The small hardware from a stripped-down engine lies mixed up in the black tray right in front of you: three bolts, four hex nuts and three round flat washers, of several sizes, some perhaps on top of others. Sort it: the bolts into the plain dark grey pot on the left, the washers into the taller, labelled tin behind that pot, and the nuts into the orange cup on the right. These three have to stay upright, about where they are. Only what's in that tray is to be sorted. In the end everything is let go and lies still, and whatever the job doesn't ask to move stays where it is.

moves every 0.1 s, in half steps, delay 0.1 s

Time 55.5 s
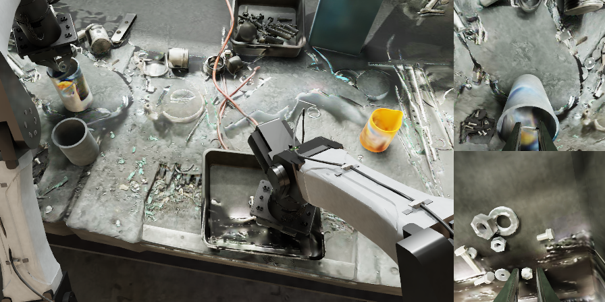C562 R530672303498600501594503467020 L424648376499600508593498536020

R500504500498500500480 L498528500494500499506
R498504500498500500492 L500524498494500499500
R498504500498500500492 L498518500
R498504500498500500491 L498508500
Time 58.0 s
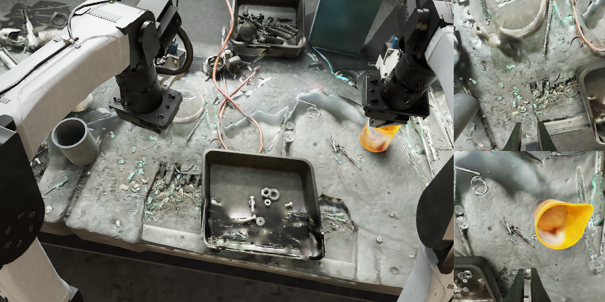C562 R576647345499600506599502487009 L476646338503600505589499455019

R555498532505490493491 L631504394500580500500
R536494516503494495491 L627508395500574500500
R526486507503496495491 L625512395500568500500
R523480502505498495491 L608538406498556500500
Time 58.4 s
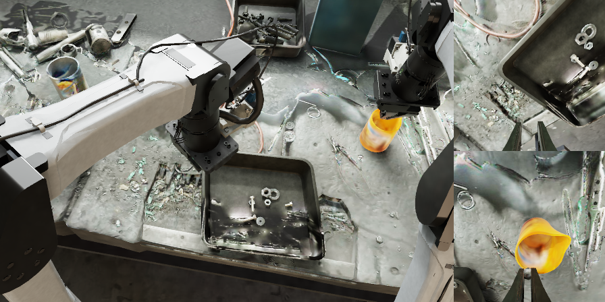C562 R582650350499600507600501492009 L500647321504600502561500421019

R523476502505500495491 L597562419498548502500
R522478500 L562580441496532503500
R522478500 L531590451495522505500
R520480500 L506576468495512507500
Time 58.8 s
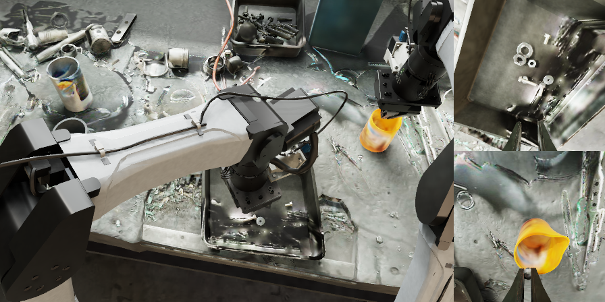C562 R583650350499600507600501493009 L516656311506600503540500408019

R512484500 L497562476495506505500
R506486499 L496536480496504503500
R502488500 L494522481
R500488500 L495512483
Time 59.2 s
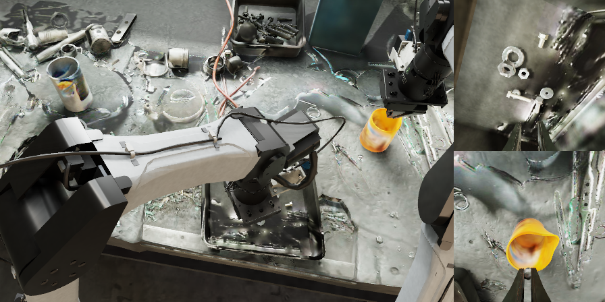C562 R585649350501600507600500493009 L517664310505600502538500407019

R500490500 L497510482
R500490500 L497510482
R500490500 L497510482
R500490500 L497508486
